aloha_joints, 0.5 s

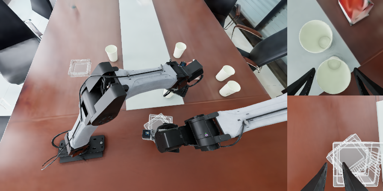R joints 96 93 61 -42 5 18, -19 -7 70, 7 28 -96, 97 -22 0, 38. L joints -69 126 105 -46 -15 -32, 231 -119 85, 38 -26 -89, -56 -83 0, 94. Camera -53 106 597, 43 -11 -89, -13 -99 6
[-1.197, 2.198, 1.838, -0.803, -0.260, -0.558, 0.99, 1.674, 1.630, 1.070, -0.732, 0.094, 0.309, 0.40]

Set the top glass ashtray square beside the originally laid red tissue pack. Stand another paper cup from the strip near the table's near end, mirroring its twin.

[-1.198, 2.208, 1.819, -0.795, -0.264, -0.557, 0.79, 1.673, 1.659, 1.049, -0.716, 0.082, 0.300, 0.24]
